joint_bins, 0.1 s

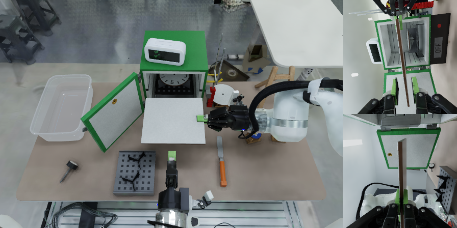R joints 38 -6 -29 -146 96 98 -51, 415 -92 214, 2 100 1, 0 1 -100, 7. L joints -34 -11 -52 -148 88 98 -51, 277 6 211, 100 -2 0, 0 0 -100, 28. Camera 1 -1 867, 56 1 -83, 1 -100 -1

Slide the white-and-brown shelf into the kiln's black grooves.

128 128 128 128 128 128 128 1 131 129 130 129 132 130 128 83
